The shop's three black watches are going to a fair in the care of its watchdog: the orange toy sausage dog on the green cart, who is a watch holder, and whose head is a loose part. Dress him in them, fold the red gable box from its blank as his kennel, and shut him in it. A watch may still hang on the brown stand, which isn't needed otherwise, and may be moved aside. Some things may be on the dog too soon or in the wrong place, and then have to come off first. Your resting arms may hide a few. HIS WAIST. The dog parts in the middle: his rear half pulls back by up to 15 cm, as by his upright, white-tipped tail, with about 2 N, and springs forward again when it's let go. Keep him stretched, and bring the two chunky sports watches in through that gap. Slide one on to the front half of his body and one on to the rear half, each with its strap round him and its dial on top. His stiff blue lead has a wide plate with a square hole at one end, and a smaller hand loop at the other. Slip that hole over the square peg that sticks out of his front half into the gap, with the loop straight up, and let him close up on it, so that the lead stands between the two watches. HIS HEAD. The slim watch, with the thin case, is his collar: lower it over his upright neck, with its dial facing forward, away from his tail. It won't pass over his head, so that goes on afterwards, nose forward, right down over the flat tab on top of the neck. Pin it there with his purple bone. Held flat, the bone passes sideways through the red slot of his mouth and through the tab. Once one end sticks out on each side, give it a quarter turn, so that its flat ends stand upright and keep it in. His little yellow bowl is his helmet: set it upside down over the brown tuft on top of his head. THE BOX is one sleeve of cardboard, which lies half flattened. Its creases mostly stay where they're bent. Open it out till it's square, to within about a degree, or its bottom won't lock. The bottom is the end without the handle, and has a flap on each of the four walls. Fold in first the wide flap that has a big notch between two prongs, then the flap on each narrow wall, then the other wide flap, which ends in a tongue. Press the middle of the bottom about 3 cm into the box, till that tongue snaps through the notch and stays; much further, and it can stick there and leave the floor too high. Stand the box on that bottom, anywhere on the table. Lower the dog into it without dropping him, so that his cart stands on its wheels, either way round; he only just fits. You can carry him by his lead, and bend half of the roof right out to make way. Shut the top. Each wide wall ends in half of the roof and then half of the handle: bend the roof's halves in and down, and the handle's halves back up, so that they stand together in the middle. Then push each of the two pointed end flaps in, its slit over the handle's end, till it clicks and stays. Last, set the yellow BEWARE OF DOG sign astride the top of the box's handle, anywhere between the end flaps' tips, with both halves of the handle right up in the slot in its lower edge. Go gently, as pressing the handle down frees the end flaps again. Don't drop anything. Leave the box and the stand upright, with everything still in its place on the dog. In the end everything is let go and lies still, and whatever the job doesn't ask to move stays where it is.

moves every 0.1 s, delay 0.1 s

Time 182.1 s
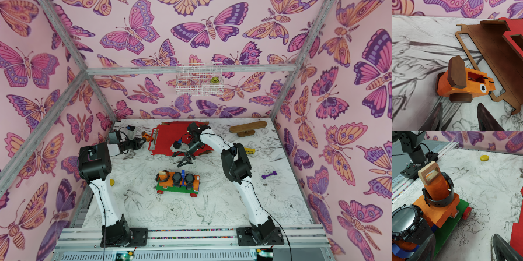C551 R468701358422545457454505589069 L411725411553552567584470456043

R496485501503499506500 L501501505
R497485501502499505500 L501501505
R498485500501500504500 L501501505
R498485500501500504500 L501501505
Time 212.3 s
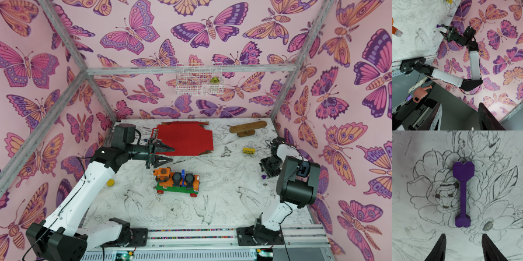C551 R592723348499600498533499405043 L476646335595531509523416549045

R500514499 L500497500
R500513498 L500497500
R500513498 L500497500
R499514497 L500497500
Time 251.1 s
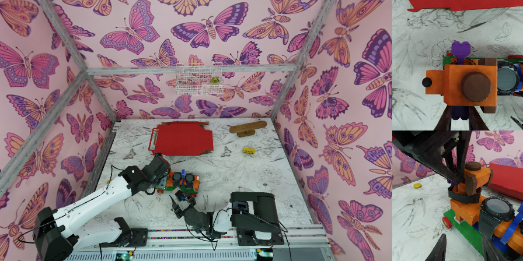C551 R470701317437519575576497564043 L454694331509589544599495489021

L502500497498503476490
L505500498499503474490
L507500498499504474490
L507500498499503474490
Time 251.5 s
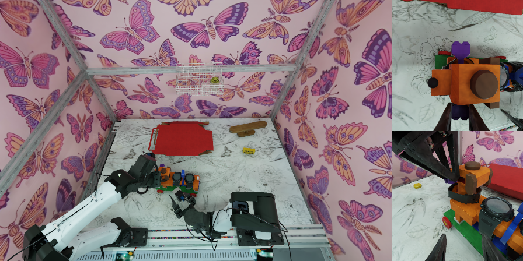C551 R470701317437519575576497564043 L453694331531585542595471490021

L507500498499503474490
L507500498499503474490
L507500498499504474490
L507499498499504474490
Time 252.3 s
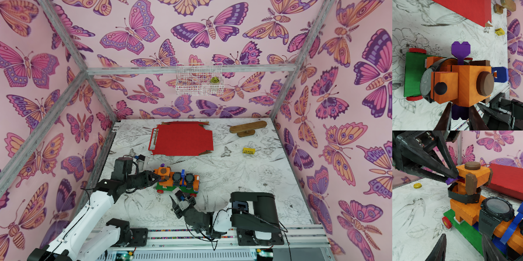C551 R470701317437519575576497564043 L453694332569561539568427493021

L506499496499503473490
L506498496498503473490
L506498497498503472490
L506498496498503472490
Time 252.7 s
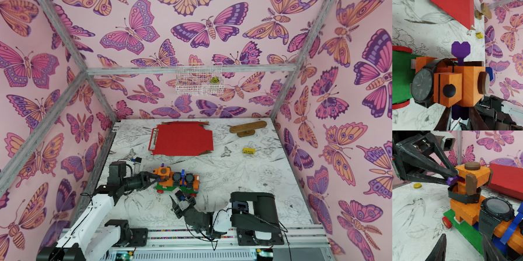C551 R470701317437519575576497564043 L453694332582542538547412495021

L506498496498503473490
L505498496498503474490
L504497496498503477490
L503496496498503481490
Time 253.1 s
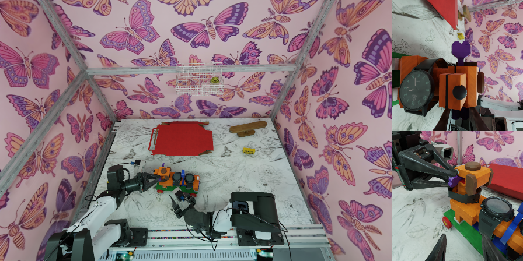C551 R470701317437519575576497564043 L454694332591520536523403496021

L503496496499502488490
L502497496499501493490
L502497496500500497490
L501497496
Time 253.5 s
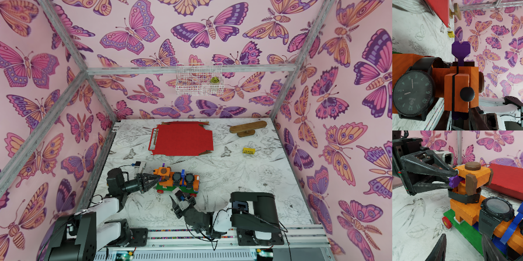C551 R470701317437519575576497564043 L454694332593512535513401499021

L501498496
L502499496
L502499496
L501499496
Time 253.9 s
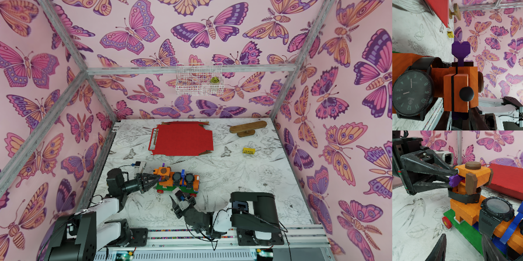C551 R470701317437519575576497564043 L454694332593512535513401499021

L501499495
L502500495
L502500495
L501500495
L502500495
L502500495
L502500495
L502500495
L502500495
L501500496
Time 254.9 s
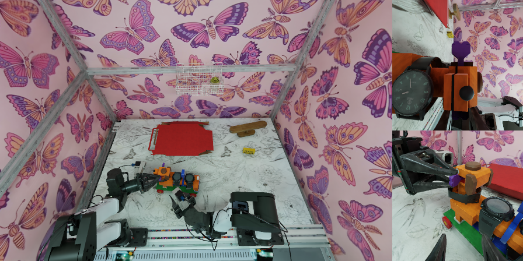C551 R470701317437519575576497564043 L454694332593511535513401498021

L501500497
L501500498
L501500498
L501500498
L501500498
L501500498
L501500498
L501500498500501500515
L501500498500501500515
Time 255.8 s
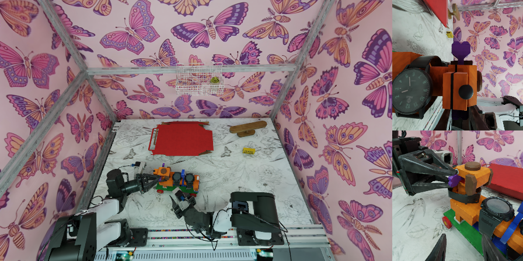C551 R470701317437519575576497564043 L454694332593511535513401498022

L501500498500501500514
L501500498
L501501498
L501501498
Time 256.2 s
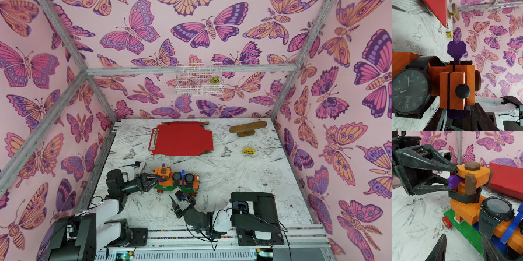C551 R470701317437519575576497564043 L454693332593511536513401497035

L501501498
L493500495
L485499492
L473499490498501501500
L467499487496502502500
L466508490488502510500
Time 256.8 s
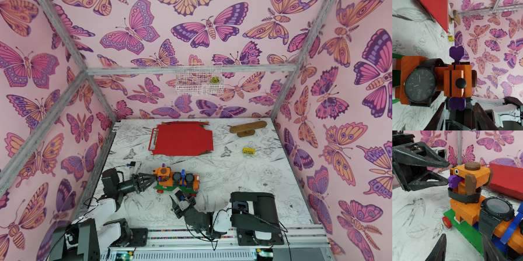C551 R470701317437519575576497564043 L447692333591514540517402494035

L464518490480500517500
L457522491473497525500
L451526493469495534500
L450531487465494537500
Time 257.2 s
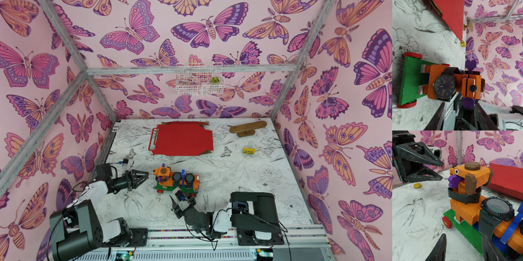C551 R470701317437519575576497564043 L434696338583535543535407509035

L454537480463494536500
L454539477462490533500
L450537481464486533500
L444531486468481533500
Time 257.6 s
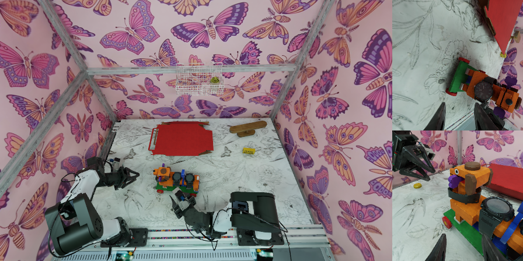C551 R470701317437519575576497564043 L420705337559573534564432536035

L441527489471478534500
L440523492475475534500
L440520496479473535500
L441514500485472535500
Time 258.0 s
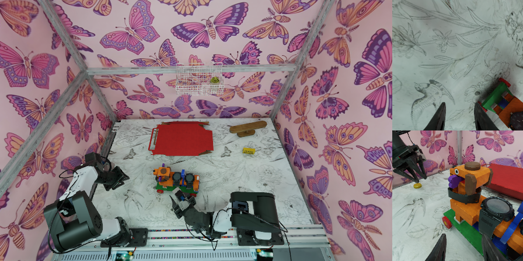C551 R470701317437519575576497564043 L403712336523594524571466562035

L443509504489471535500
L449505506494473531500
L455502507497475528500
L465500505498479522500
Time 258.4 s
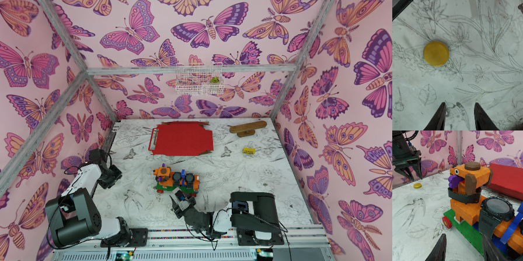C551 R470701317437519575576497564043 L390715339489597521560490579035

L473499502499483517500
L482500498498488511500
L488501496497492507500
L493503494496495504500
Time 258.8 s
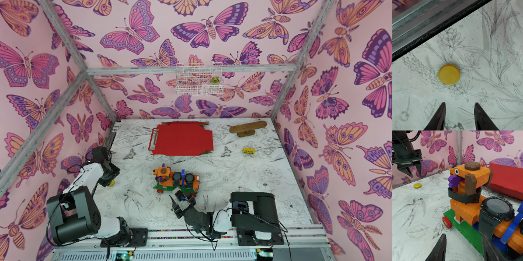C551 R470701317437519575576497564043 L384714341474594521551495586035

L496504493495497503500
L498504493495498502500
L498504493495499501500
L499504493495499501500
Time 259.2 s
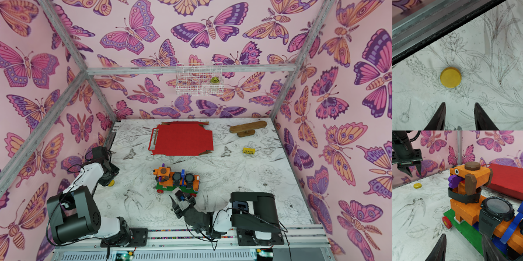C551 R470701317437519575576497564043 L383714342473594521550495586035

L499504493495499501500
L499504493495499501500
L498504493495499501500
L499504493495499501500
L499504493495499501500
L499503494496499501500
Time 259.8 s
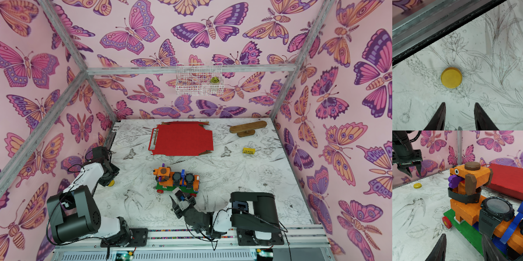C551 R470701317437519575576497564043 L383714341472594520550496586035

L499503494496499501500
L500503494496499500500
L500503494496499500500
L500503494496499500500
L500503494496499500500
L500503494496499500500
L500502495497499500500
L500500497
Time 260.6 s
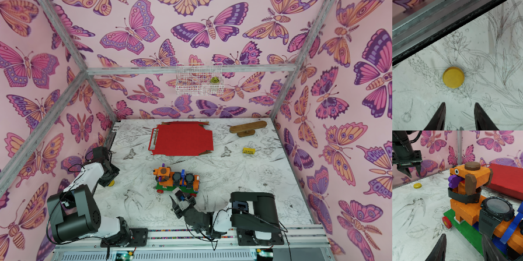C551 R470701317437519575576497564043 L383715340472594518550498587035

hold
hold
hold
hold
L495504501500500501526
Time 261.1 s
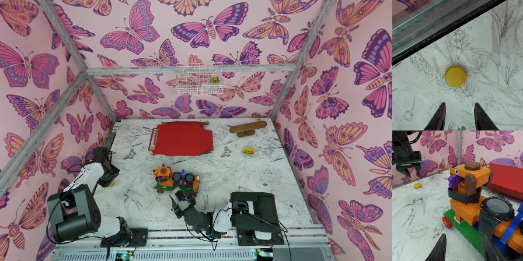C551 R470701317437519575576497564043 L383715340472595517549499587035

L490509502500500501526
L487514503500500500514
L485517504
L488513503
